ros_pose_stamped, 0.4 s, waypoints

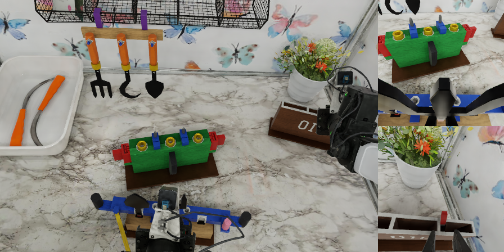R 450 -430 159, 77 -42 -48, -29 -90 33, 23. L 199 -11 131, 86 -15 -48, -15 -99 3, 12. Camera 1 -4 698, 59 -7 -80, -3 -100 6
right_pose: {position: {x: 0.4498, y: -0.4305, z: 0.1589}, orientation: {x: 0.859, y: -0.050, z: 0.461, w: 0.218}}
right_gripper: {position: 0.0227}
left_pose: {position: {x: 0.1995, y: -0.0110, z: 0.1305}, orientation: {x: 0.859, y: -0.056, z: 0.505, w: 0.052}}
left_gripper: {position: 0.0116}

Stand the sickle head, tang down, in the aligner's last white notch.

right_pose: {position: {x: 0.4771, y: -0.4457, z: 0.1436}, orientation: {x: 0.855, y: -0.053, z: 0.470, w: 0.213}}
right_gripper: {position: 0.0239}
left_pose: {position: {x: 0.2020, y: -0.0052, z: 0.1338}, orientation: {x: 0.850, y: -0.056, z: 0.522, w: 0.033}}
left_gripper: {position: 0.0000}
